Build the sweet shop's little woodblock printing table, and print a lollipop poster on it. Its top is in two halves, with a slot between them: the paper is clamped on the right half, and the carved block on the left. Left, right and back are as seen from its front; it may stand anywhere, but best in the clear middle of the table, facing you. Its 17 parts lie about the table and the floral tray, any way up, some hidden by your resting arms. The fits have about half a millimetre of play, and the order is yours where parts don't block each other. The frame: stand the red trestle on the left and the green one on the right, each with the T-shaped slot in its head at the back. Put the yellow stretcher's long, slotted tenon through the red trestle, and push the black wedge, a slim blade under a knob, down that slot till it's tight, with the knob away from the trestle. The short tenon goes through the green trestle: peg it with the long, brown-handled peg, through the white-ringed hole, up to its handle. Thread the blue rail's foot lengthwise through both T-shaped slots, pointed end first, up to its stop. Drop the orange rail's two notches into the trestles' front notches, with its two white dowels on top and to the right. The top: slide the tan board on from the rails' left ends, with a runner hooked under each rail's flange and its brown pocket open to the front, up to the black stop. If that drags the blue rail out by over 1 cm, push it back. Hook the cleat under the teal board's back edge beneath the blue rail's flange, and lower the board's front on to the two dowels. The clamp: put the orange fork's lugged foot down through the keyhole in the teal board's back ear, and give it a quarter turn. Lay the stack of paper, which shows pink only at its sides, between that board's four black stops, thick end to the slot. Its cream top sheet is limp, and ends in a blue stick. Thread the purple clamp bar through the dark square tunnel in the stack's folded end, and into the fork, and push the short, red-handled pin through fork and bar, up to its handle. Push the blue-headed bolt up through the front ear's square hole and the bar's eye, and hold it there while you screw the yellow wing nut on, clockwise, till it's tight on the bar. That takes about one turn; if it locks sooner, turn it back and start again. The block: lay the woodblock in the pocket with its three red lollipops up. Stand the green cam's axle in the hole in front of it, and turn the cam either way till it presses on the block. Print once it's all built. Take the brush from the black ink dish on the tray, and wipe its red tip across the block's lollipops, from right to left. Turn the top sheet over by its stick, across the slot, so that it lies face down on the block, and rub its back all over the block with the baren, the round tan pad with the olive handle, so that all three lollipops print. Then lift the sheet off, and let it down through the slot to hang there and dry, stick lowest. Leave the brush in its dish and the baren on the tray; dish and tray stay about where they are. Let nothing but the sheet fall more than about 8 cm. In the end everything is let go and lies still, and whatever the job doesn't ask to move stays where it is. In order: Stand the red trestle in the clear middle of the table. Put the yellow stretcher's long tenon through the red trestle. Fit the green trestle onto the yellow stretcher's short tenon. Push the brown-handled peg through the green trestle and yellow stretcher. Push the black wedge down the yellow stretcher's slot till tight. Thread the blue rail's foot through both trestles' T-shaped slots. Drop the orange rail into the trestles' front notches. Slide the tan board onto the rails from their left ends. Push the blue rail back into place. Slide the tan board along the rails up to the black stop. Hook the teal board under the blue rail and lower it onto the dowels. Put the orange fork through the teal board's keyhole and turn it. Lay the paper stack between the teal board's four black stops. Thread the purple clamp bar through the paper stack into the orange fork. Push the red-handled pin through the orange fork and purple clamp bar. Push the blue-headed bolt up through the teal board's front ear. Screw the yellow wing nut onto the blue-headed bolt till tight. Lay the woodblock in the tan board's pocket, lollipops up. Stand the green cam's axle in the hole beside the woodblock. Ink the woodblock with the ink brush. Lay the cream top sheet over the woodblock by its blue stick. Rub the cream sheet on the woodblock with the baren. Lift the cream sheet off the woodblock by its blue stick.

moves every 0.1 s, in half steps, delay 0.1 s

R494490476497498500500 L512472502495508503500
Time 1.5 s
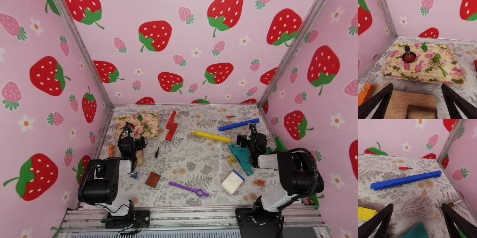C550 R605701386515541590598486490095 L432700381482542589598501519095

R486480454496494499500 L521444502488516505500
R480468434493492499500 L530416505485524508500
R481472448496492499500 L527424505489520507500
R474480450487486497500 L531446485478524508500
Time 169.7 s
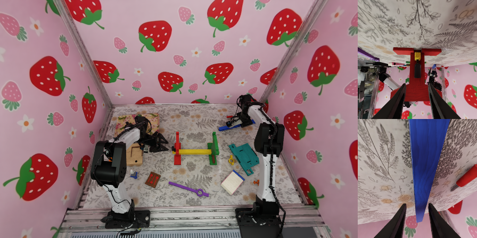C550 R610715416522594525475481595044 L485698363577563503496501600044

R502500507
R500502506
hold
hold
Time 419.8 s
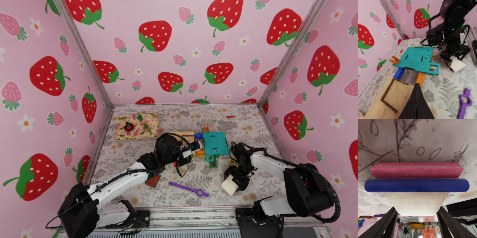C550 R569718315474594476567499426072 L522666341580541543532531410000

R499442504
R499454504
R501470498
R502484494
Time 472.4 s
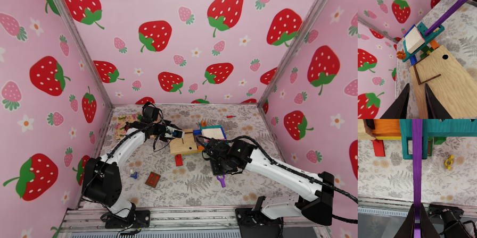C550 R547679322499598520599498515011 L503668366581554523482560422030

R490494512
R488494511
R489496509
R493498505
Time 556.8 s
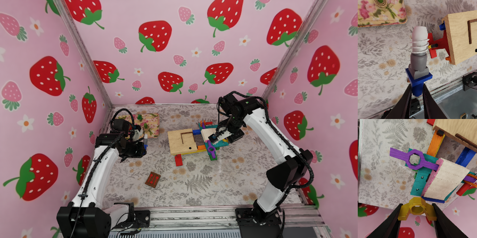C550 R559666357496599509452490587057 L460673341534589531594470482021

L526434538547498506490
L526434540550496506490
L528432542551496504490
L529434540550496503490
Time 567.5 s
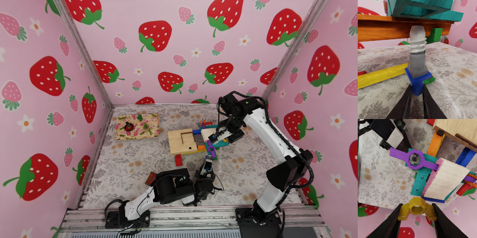C550 R559666357496599509452490587057 L542708346529509595596501470021

L502472501503504497490
L502474501501504496490
L501476498
L501478498
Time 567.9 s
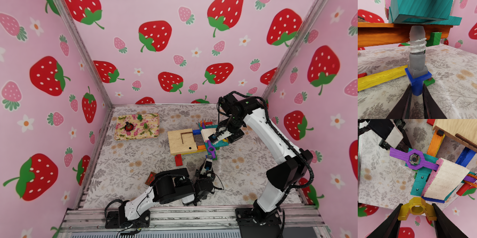C550 R559666357496599509452490587057 L542706346529508595596501471021

L501482498
L501482498
L501486498
L501492498
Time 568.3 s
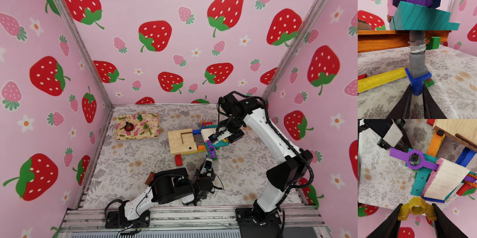C550 R559666357496599509452490587057 L542704346530507595595499470021

hold
L498504499
L498504499
hold
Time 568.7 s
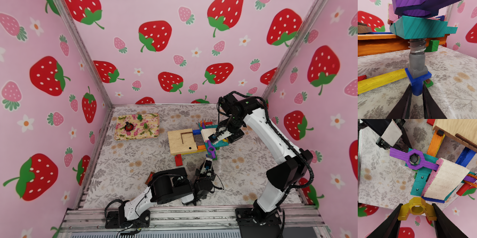C550 R559666357496599509452490587057 L542704346531507595595499469021

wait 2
L502500501
L502500504
L502500504501500498490
L503498505
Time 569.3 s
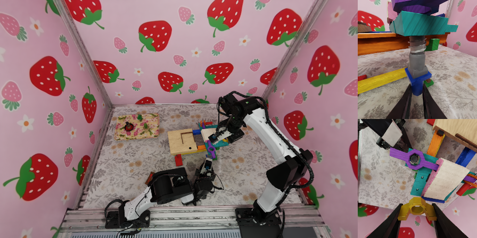C550 R559666357496599509452490587057 L542704346531508595595500469021

L505494504504500495490
L505492504
L505490504504500495490
L505490504
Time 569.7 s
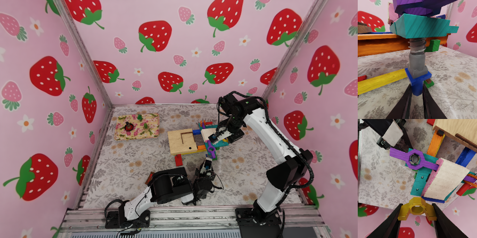C550 R559666357496599509452490587057 L542704346531507595595499469021

L505488504504500495490
L506486505505500497490
L506484505507500495490
L506482505507500495490
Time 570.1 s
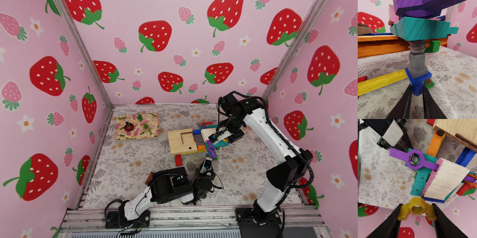C550 R559666357496599509452490587057 L542703347531507595595500469021

L507484504505502494490
L507488504504502495490
L506490502502500494490
L506490502
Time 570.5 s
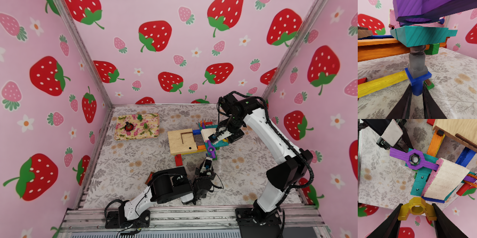C550 R559666357496599509452490587057 L542702347531506595595500469021

L506490502
L506490502
L506490502
L504492501
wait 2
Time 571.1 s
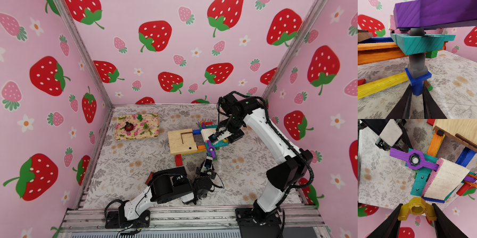C550 R559666357496599509452490587057 L543701347531504595595497469021

L500506500
L500506500
L500506500
L500506500
L500506500
L500506500
L498506499
L497502500
L499500502502500504490
L499496502
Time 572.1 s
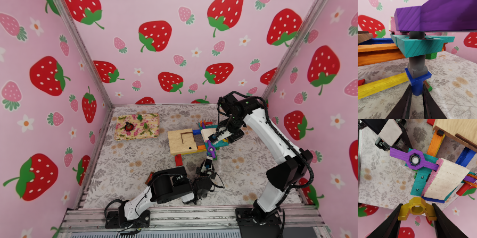C550 R559666357496599509452490587057 L543700347531504595595498469021

L497492503503498503490
L497488503
L497484503
L499482502
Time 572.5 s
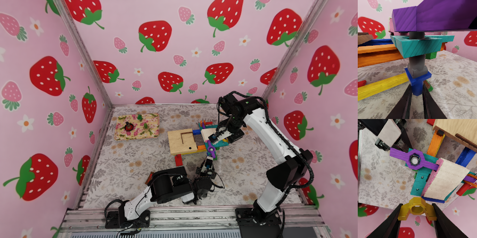C550 R559666357496599509452490587057 L543700347531503595595500469021

L499478502
L499476502
L499472502
L499468502
L499466502
L499470502
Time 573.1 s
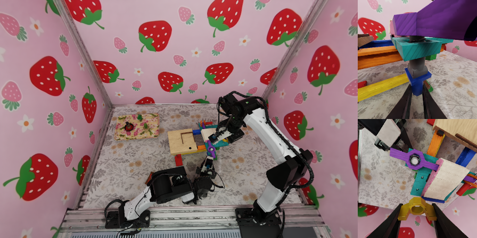C550 R559666357496599509452490587057 L543699347531503595595500469021

L497476500
L497480500
L497480500
L497480500
L497480500
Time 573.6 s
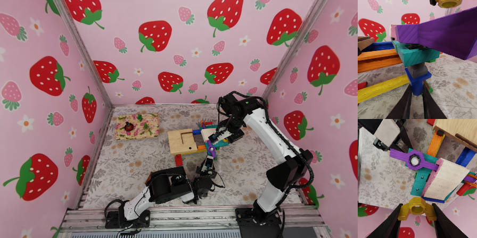C550 R559666357496599509452490587057 L543698347531503595595500469021

L497480500
L497488500
hold
L497512500
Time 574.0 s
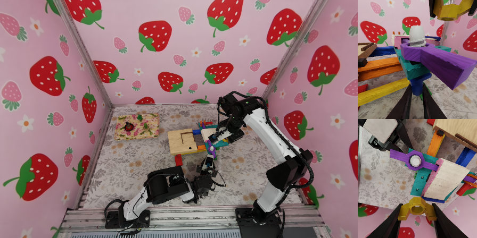C550 R559666357496599509452490587057 L543694348531502595595498469021

L497512500
L497510500
L497510500
L500508500
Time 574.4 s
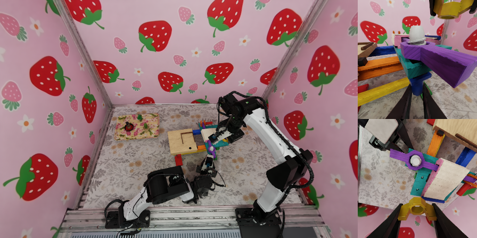C550 R559666357496599509452490587057 L542695348531502595595499470021

L500506500
L500506500
L500506500
L500506500
L500504500
L501502498503502503490
L501500498
L501496498504502501490
L503494500
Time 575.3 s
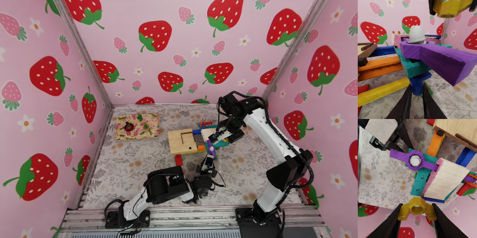C550 R559666357496599509452490587057 L542695348530502595595501470021

L503492500
L503492500
L504490498
L504488498
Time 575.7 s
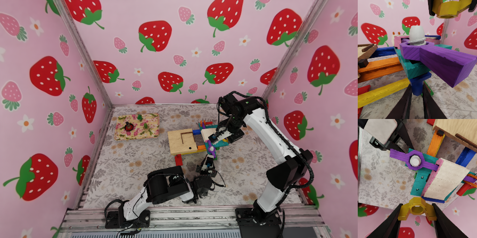C550 R559666357496599509452490587057 L542695348531502595595502469021

L504486498
L504484498
L504482498
L504482498
L504482498
L504482498
L504482498
L504482498
L503482497
L501486498
L501492498
hold
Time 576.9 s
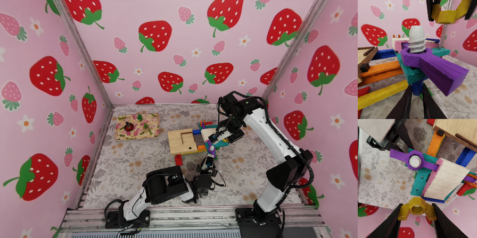C550 R559666357496599509452490587057 L543692348531501595595500469021

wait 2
R482500490
R466500482497500500490 L500498500
R452500473
R449500470494502500490 L500498500500502500490
R466500479496504499490
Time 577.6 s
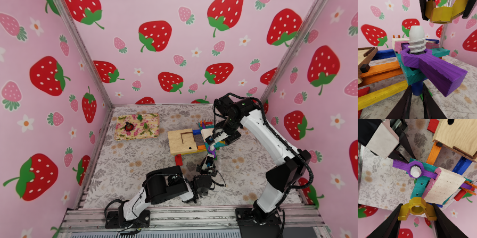C550 R552666353495600509450490586057 L543692348531501595595500469021

R470498483496506499490 L500498500
R472502484494506500490 L501496498
R469504484494506500490 L501496498
R475506487494504498490 L501496498
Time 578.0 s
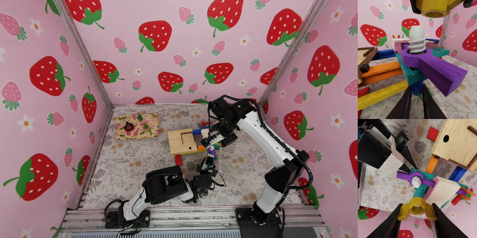C550 R548665350495599509451490586057 L542692348531501595595500469021

R478506489494504498490 L501496498500504500490
R479506490496504499490 L501496498
R482508490494504498490 L501496498
R481508489494504498490 L501496498
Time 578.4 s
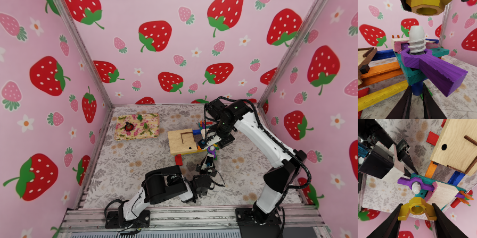C550 R545665349495600508451490587057 L542692348533501594594501467021

R481508489494502498490 L501496498
R482506490494502498490
R488506493496502499490
R491506495496504499490
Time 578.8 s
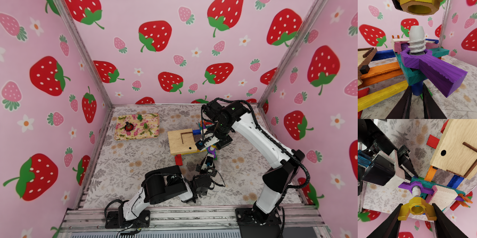C550 R543665348495600508451491587057 L542692348533501594594501467021

R494506495494502498490
R495506496494502498490
R495506496494502498490
R497506495494502498490
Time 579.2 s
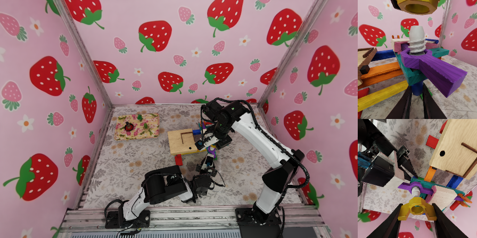C550 R543665348495600508452491587057 L542692348533501594594501467021

R498506493
R499504492
R501502493
R504500493
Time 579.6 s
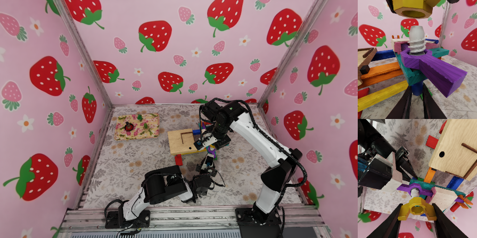C550 R542666348495600507452491588057 L542692348533501594594501467021

R504500493
R505500491
R506500492
R506502492
R506502492
R506504492
R508504494
R508506494494500498490
R508508494493500496490
R509510495493500496490
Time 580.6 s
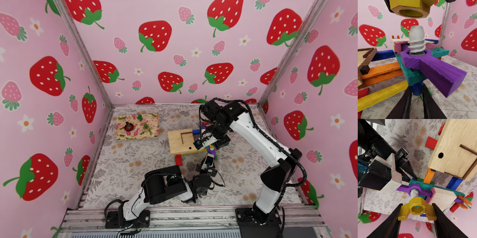C550 R541666348494600506453492588057 L542692348533501594594501467021

R511512493495500496490
R511512493
R511514493495500496490
R511514496495500496490
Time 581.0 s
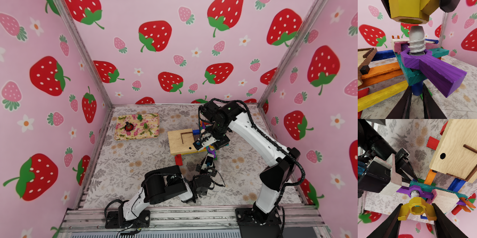C550 R542667348495600504452494588057 L542692348533501594594501467021

R508512499
R507516498494500495490
R507518498494500495490
R507518498494500495490
R510512498495500496490
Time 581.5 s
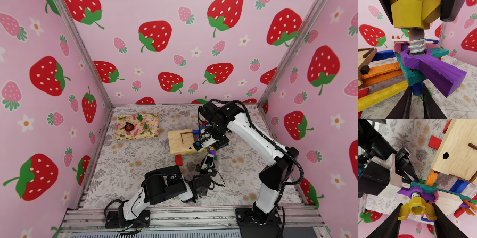C550 R542669348497600503452496588057 L542692348533501594594501467021

R508510499
R507510498
R507510498
R507510498
R507510498
R504506498
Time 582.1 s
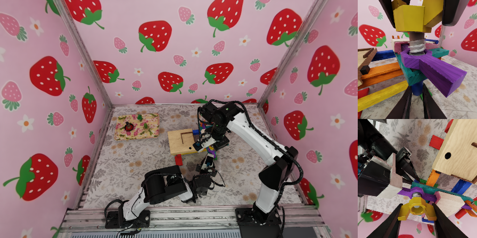C550 R542669347497600502452497588057 L542692348533501594594501467021

hold
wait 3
R502500501
R503500503
R503502503
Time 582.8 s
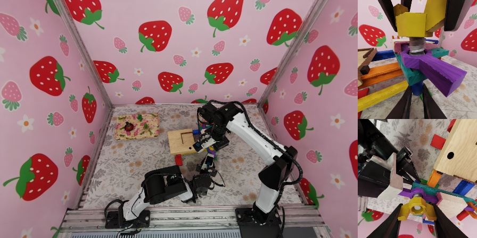C550 R542670347498600501452498588057 L542692348533501594594500467021

R503504503498502499490
R502504501
R502506501497502497490
R502506501
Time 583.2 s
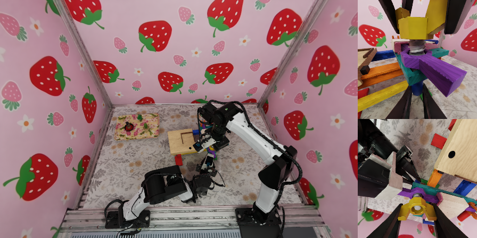C550 R542671347498600501452499588057 L542692348533501594594500467021

R502506501
R501506498
R501504498
R501506498
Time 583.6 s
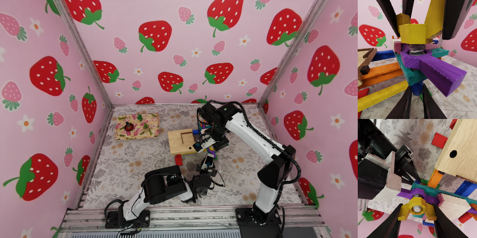C550 R543672347499600500452500588057 L542692348533501594594500467021

R500506500
R500506500
R500504500
hold
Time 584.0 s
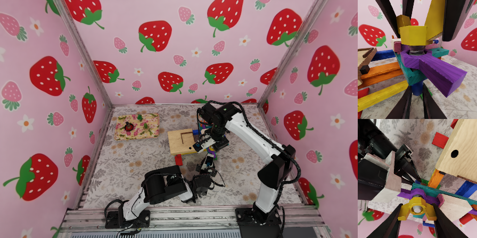C550 R543672348499600499452500588057 L542692348533501594594501467021

hold
hold
L500496500
L500496500
L502494501
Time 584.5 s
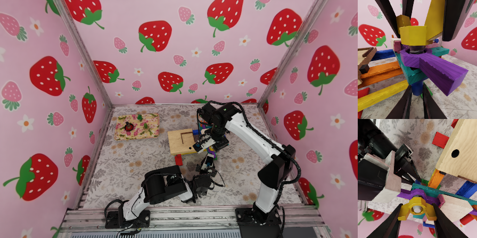C550 R543672348499600499452500588057 L542693347533502594594502467021

L502494501
L502494501
L502494501
L502494501
L500494500
R500500500500540500490 L500494500
R500500500498580499490 L500496500
R500500500498612499490 L500496500
R500500500498628499490 L500496500
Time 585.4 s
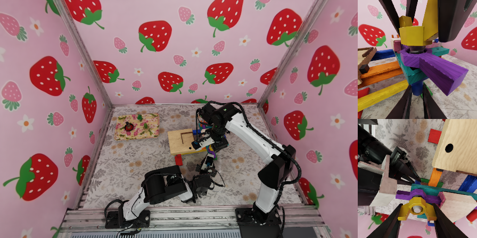C550 R543672347499600499478500598057 L542693347533502594594502467021

R500500500498638499490 L502496501
R499498502498642499490 L500496500
R500498503498604499490 L500496500
R500498503500564500490 L500496500
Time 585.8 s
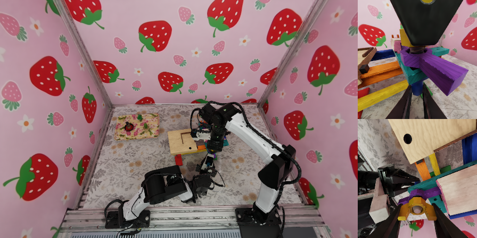C550 R543673347499600499540501592057 L542693347533502594594501467021

R500498503500532500490 L500496500
R499498502500516500490
R499498502500508500490
hold
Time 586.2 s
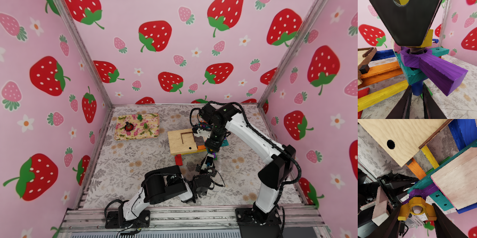C550 R543673347499600499551501586057 L542692347533502594594501467021

hold
hold
hold
hold
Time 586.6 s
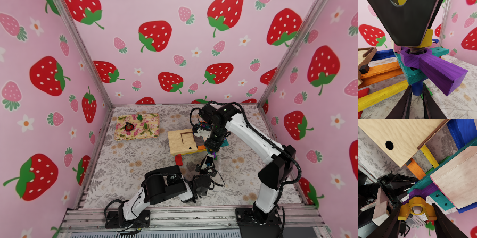C550 R543673347499600499553501585057 L542692347533501594594501467021

R500498503501540498490
R500500503500580497490
R500500503500612497490
R500500503500628497490
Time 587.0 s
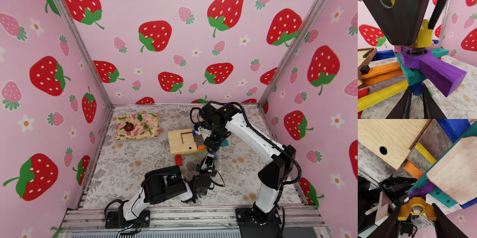C550 R542672347499600499574502568057 L542692347533501594594501467021

R500500503500636497490
R502500504500642497490
R502500504500604497490
R502500504500564497490
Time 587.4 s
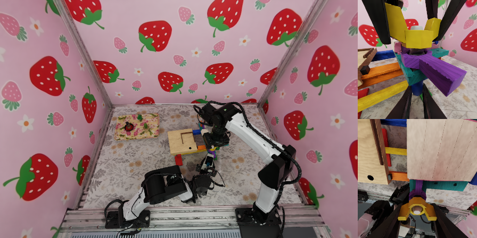C550 R542672347498600498599502511057 L542692347533501594594500467021

R502500504501532498490
R502500504501516498490
R502500504501508498490
hold
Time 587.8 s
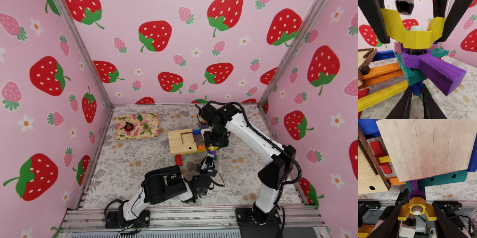C550 R542672347498600498600502498057 L542692347533501594594500467021

hold
hold
hold
hold
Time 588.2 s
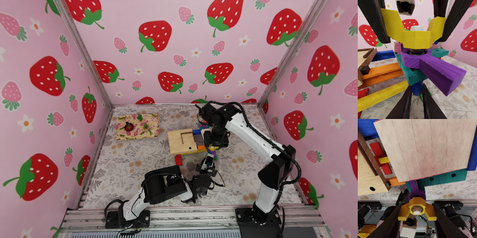C550 R542672347498600498600501497057 L542692347533501594594500467021

R500500503501540498490
R500500503500580497490
R502500504500612497490
R502500501500628497490
R502500501500636497490
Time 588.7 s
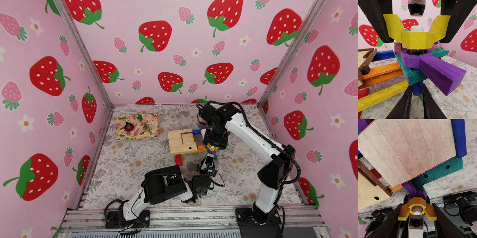C550 R542672347498600497590500456057 L542692347533501594594500467021

R502500501501642496490
R503500503501604496490
R503498503503564497490
R504498501501532498490
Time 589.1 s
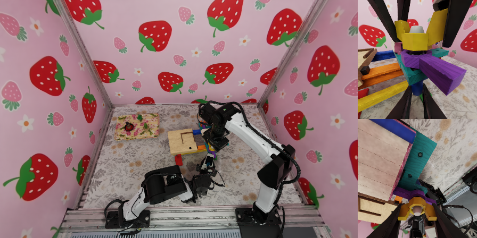C550 R542673347498600497554499416057 L543692348533500594594500467021

R504498501501516498490
R504498501501508498490
hold
hold
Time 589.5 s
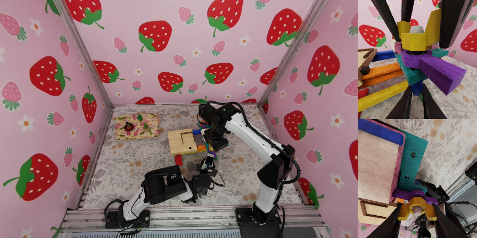C550 R542673347498600497548499412057 L543692348533500594594500467021

hold
hold
hold
hold
R503498500501498498514
